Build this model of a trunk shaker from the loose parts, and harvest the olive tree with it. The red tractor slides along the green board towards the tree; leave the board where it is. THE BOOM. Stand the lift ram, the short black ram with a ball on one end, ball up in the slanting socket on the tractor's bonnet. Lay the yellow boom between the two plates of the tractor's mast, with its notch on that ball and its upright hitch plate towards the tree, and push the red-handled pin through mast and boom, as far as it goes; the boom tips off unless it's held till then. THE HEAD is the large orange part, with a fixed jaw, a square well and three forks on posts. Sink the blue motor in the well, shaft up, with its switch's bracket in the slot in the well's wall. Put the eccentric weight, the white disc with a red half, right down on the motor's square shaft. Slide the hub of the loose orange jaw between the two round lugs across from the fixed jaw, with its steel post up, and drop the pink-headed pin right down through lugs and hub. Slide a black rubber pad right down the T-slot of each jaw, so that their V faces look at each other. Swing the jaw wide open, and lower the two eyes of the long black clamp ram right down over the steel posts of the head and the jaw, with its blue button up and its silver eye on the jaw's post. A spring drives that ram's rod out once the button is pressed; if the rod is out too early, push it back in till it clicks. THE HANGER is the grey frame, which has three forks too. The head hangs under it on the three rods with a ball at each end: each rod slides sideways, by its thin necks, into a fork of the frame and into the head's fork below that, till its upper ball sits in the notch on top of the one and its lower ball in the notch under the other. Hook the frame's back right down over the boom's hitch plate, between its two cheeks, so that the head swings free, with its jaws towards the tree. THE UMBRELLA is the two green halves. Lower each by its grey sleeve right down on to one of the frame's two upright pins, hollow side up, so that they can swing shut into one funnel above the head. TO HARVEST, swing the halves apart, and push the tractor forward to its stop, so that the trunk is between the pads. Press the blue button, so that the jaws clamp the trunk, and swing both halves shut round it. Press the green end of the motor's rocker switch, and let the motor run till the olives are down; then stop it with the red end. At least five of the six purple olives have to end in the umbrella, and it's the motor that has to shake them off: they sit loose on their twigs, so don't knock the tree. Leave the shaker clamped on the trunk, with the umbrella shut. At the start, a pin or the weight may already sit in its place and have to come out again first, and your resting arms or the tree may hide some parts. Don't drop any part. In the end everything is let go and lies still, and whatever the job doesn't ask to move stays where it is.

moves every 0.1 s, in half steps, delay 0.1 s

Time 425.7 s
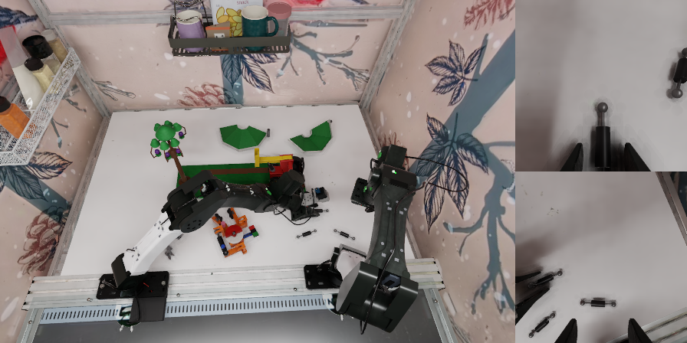C557 R581687348513594530592500461041 L553722356582557503505499400034

hold
hold
hold
hold
L500500500500500500471
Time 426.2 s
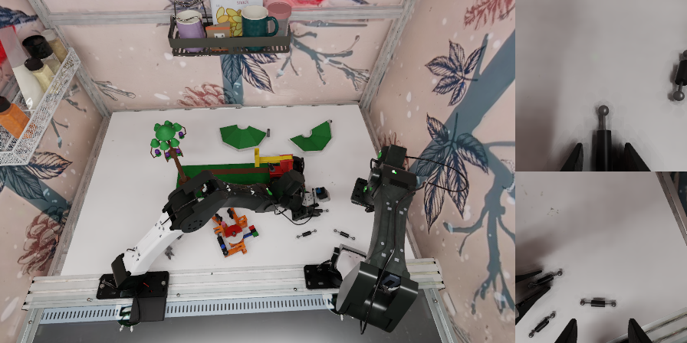C557 R581687348513594530592500461041 L553722356582557503505499400034

L500500500500500500471
L498500500500500500487
L500500500
L498500500500500500495
L500500500500500500495
L498502500
L500500500
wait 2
L494474498502502502490
L488446497502502504490
L445418481513514523490
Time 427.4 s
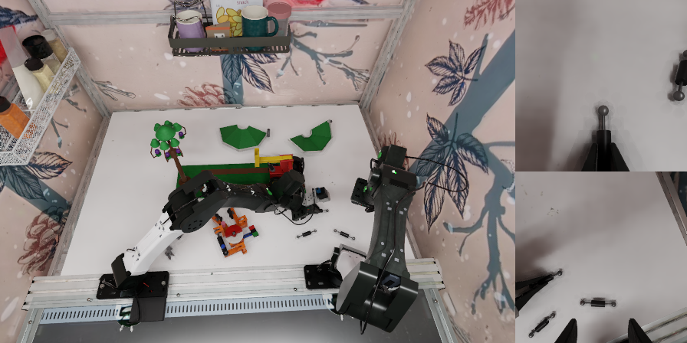C557 R581687348513594530592500461041 L553722356582557503504499400011

L403392468522522539490
L368374458536534552490
L346382455543538562490
L330420450545542574490
L320458448544544586490
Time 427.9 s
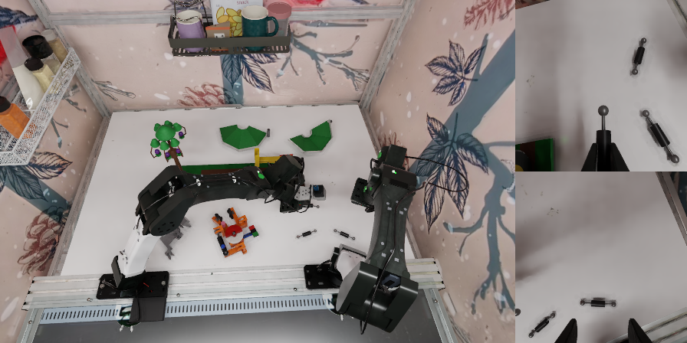C557 R581687348513594530592500461041 L535699350567575504485519403011

L322476446544546592490
L326470452546548592490
L332464460548548588490
L335460469548548586490
L341464477550548586490
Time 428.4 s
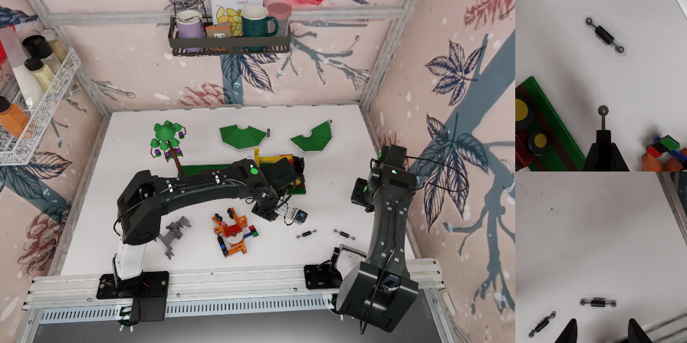C557 R581687348513594530592500461041 L513696341529595513450526417011

L347466485550546586490
L356474494550546586490
L358482502550546586490
L375494508545538578490
L395500515539532568490
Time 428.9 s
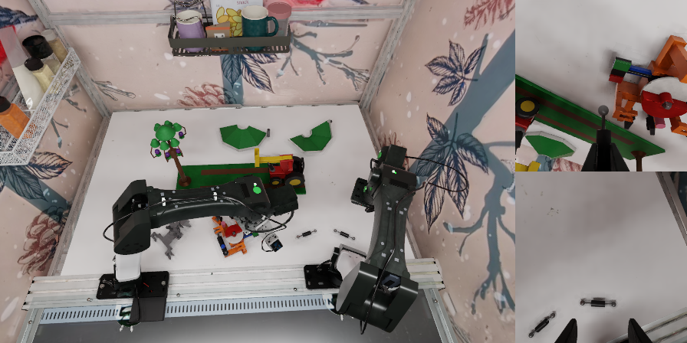C557 R581687348513594530592500461041 L492696337490591539416513447011

L425494519528520545490
L445494516519512531490
L457494512511506521490
L466498506507504514490
L468498503505502514490
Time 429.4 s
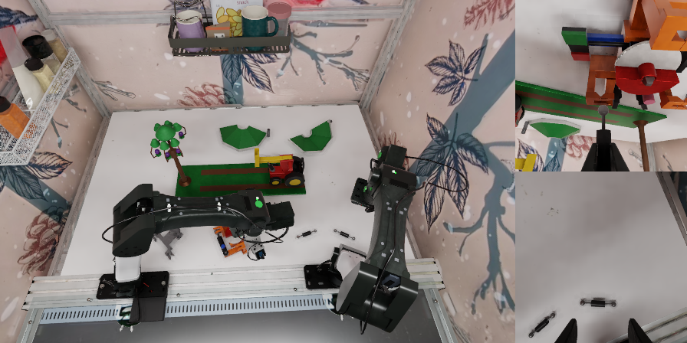C557 R581687348513594530592500461041 L487698339481584550411507455011

L468494503503502512490
L470490503503502512490
L468492501503502512490
L468490501503500514490
L466490500503500514490
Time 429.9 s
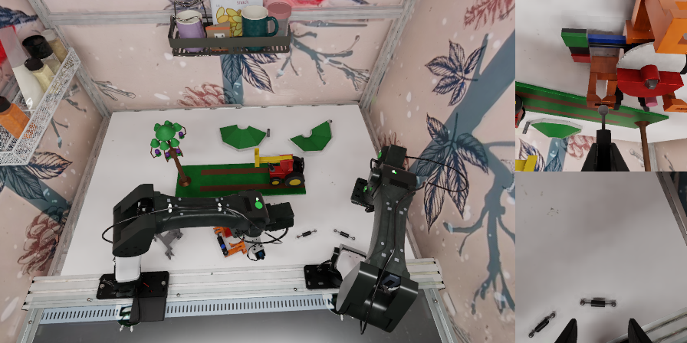C557 R581687348513594530592500461041 L487698339481584551411506456011

L470488499501500512490
L476490499502500508490
L484490499
L492490500
L498492500
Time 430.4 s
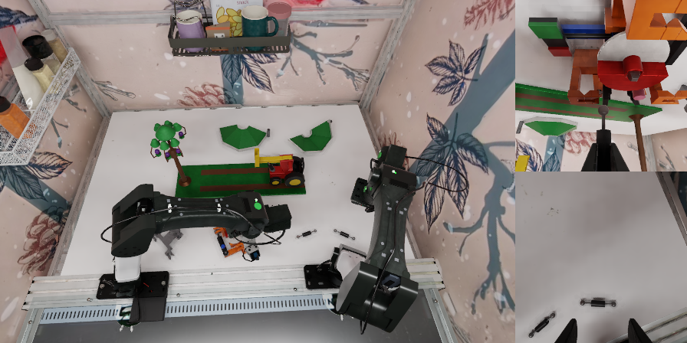C557 R581687348513594530592500461041 L483697339476582552410502456011

hold
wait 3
L500508500500500500490
L498516500500502502490
L500524500
L504528502
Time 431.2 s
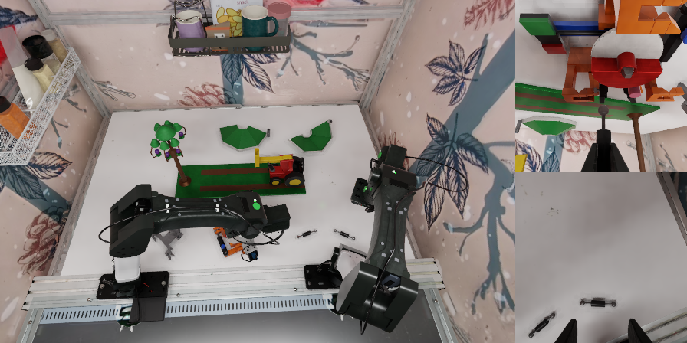C557 R581687348513594530592500461041 L482698339475582551410500456011

L510522502
L510522504
L510524504500502500490
L508528502
L510526504
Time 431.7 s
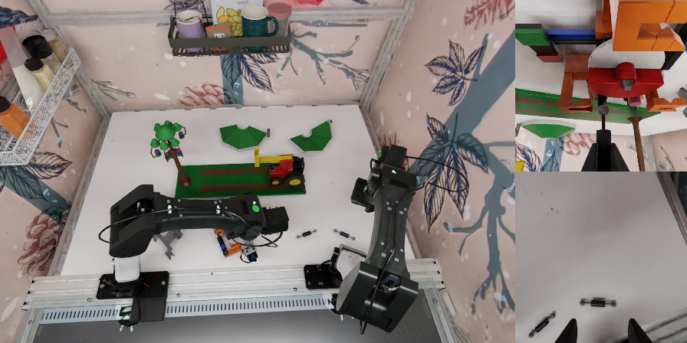C557 R581687348513594530592500461041 L482700339476582552410501456011

L512526505
L514524505
L514524507
L512522507
L512520507
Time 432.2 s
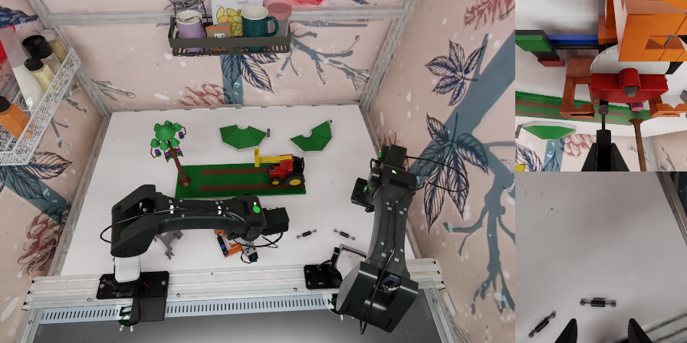C557 R581687348513594530592500461041 L482702339476582552410501457011

L512516505
L512516505
L512516505
L512516507
L512514505
L510506504
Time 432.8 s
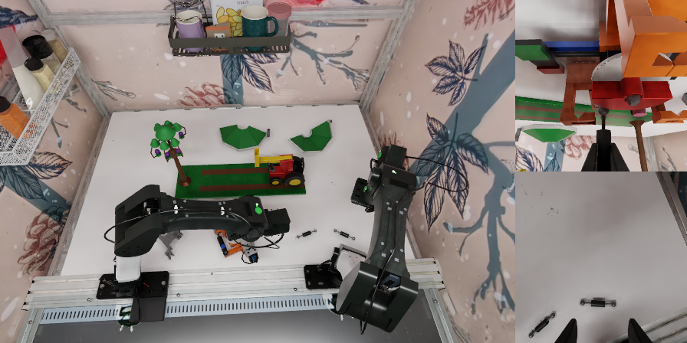C557 R581687348513594530592500461041 L483704339475582552410500457011

L508498502
L504496502
hold
hold
hold
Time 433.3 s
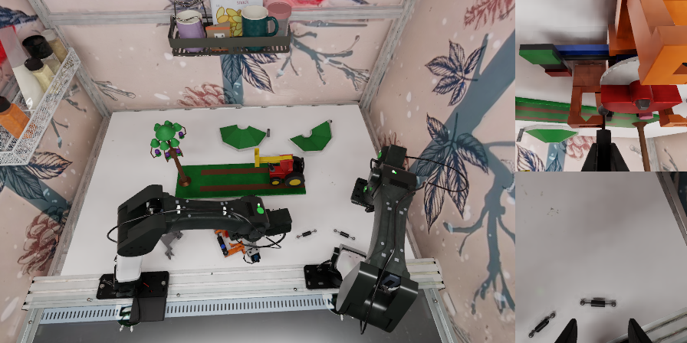C557 R581687348513594530592500461041 L485704340476582552410501457011

L500500500
L502502502
L502502504
L504502504
L506502504
L508502504500498498490
L506502506
L506502506
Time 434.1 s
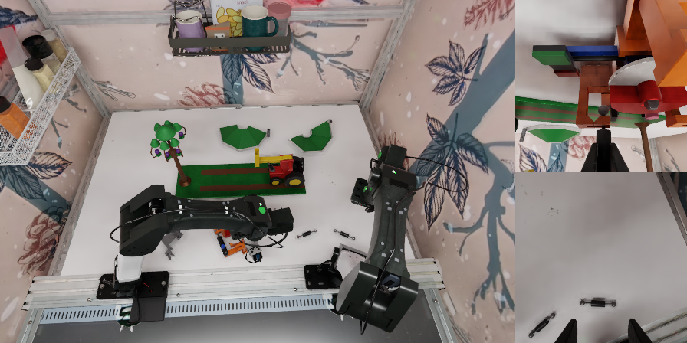C557 R581687348513594530592500461041 L486704340477582552410501457011

L508502506
L508502506
L504502504
hold
L496506502
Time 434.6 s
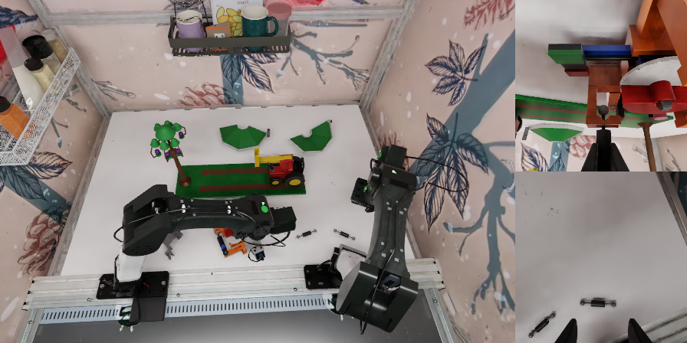C557 R581687348513594530592500461041 L488704341477582553410503457011

L496510500
L496510500
L496510500
L496510500
L496508500
L496508500
L494506500
L494506500
L496506498
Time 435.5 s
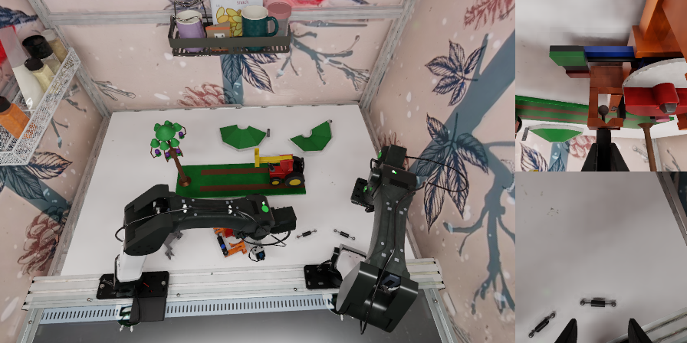C557 R581687348513594530592500461041 L488704341477582553410502457011

L496504498
L498502498
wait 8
R498508496494486498500 L498502498500500502527
R496514492488474493500 L498500498500500502527
R491528486478450489500 L498500500500500502521
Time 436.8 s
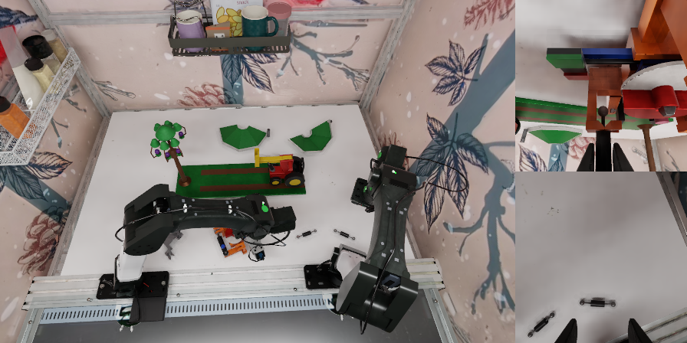C557 R581687348513594530593499464041 L488705341477582552410502457037

R487542479469432485500
R483552473461418482500 L502494492502502500500
R483552471459412480500 L507490484502506500500
R485550471461410478500 L511480476502508498500
R487550469459410478500 L515470473502508496500
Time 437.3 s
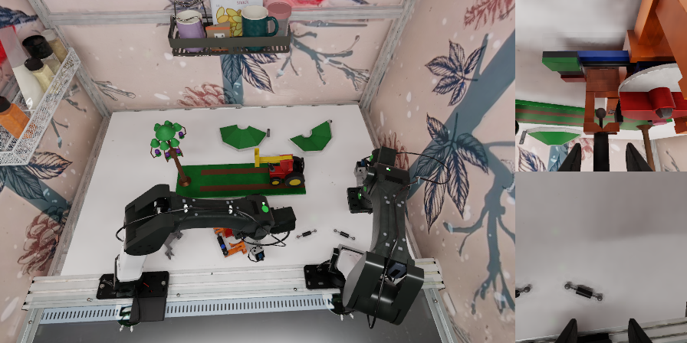C557 R577696345511598517599487510041 L487705340476582551410501457037

R487550469459408478495 L515448471502508496500
R489550469459408476495 L517426473502504494500
R489552467459408476495 L507410476505490486500
R491554470461410476500 L491406476503476478500
R493550472465420478500 L459430478503450468500
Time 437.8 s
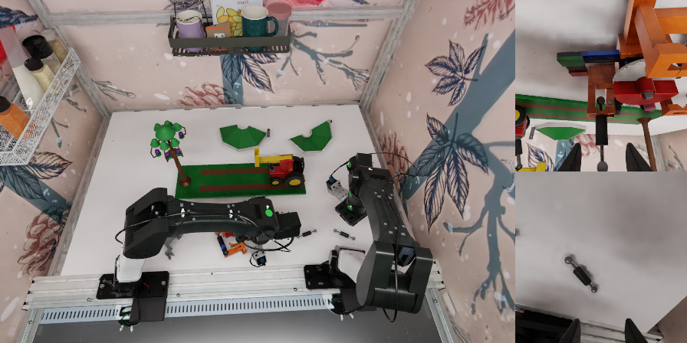C557 R573706339519598501575485565035 L489698336476583551410501457037

R495546476469430481500 L439448483502430458500
R499536480477446485500 L427468487502416452500
R501528482480458489500 L418482490502410450500
R503518488486474491500 L422486492504406448500
R502510490490484494500 L432488491505406444500
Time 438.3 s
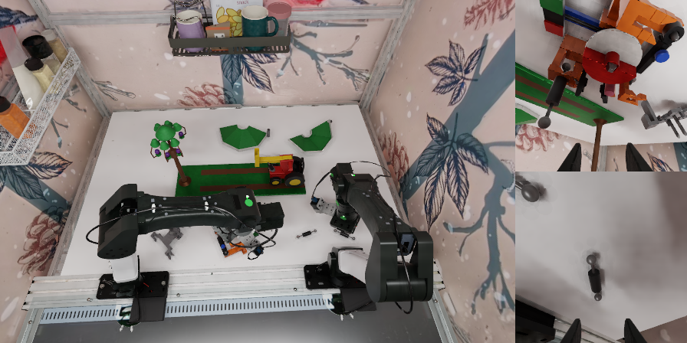C557 R572712337527596497548489587035 L473694333473587540440517422037

R502506490492490496500 L440488493507404442500
R503504488492494498500 L444490493507404440500
R503504488492494498500 L444490495507404440500
R501504488492496498500 L446490496507406440500
R501504488492496498500 L446492498509406440500
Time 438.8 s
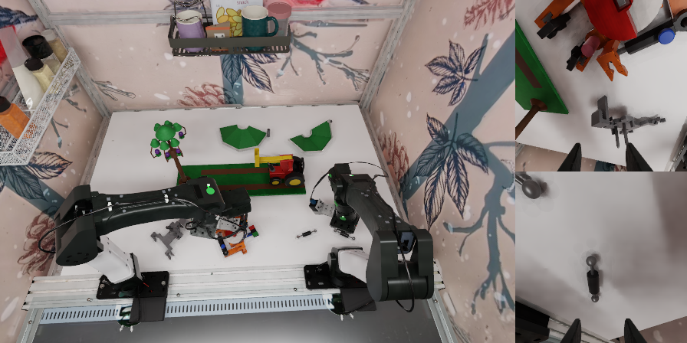C557 R572713337528596497545489588035 L456694332478594527500527404037

R501504488494498500500 L446492500509406442500
R500502490 L444494501509408442500
R500500492 L444492503509408442500
R500498496 L438492503509410444500
L436492505509410444500
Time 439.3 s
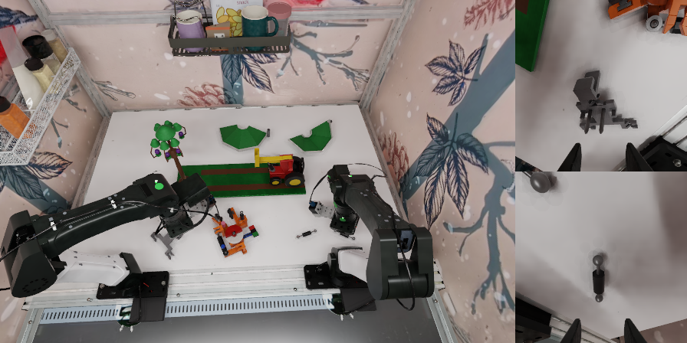C557 R572713336529596495544492589035 L439694330492598520561521424037

L440492507508420450500
L446492508508432456500
L462492508508452466500
L472492507507468472500
L492492508509484480500
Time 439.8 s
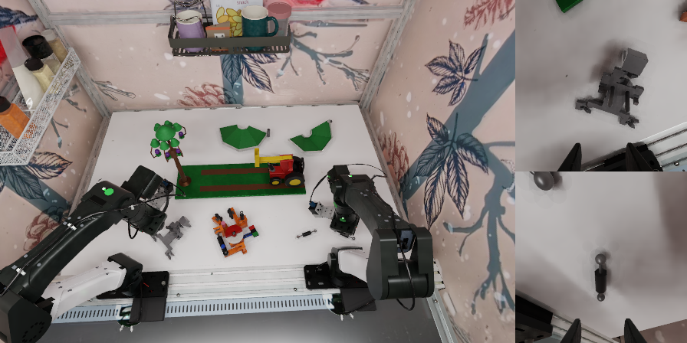C557 R572713335529596494544492589035 L425695330504598521593504462037

L504492508509496488500
L512492509508504492500
L510490510508504494500
L510490510510504496500
L507490512510504496500
